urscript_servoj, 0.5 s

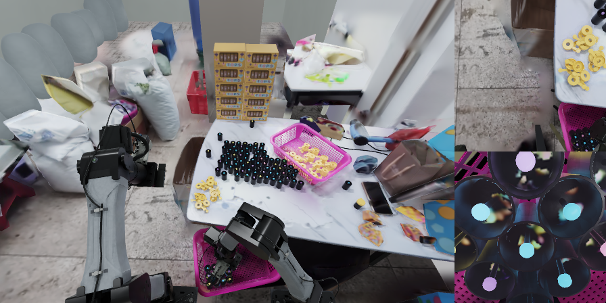R joints 57 130 52 -13 -2 -90, 156 24 -142, -4 1 -100, 54 84 -1, 27. L joints 14 76 99 -83 7 12, 276 276 318, 50 1 -87, 0 -100 0, 92. Camera -96 19 846, 68 2 -74, 3 -100 0
servoj([0.9981, 2.2620, 0.9092, -0.2292, -0.0383, -1.5738]) # right
rq_move(180) # right
servoj([0.2432, 1.3318, 1.7249, -1.4519, 0.1169, 0.2101]) # left
rq_move(0) # left

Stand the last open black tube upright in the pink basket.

servoj([0.9949, 2.2629, 0.9108, -0.2303, -0.0378, -1.5803]) # right
rq_move(138) # right
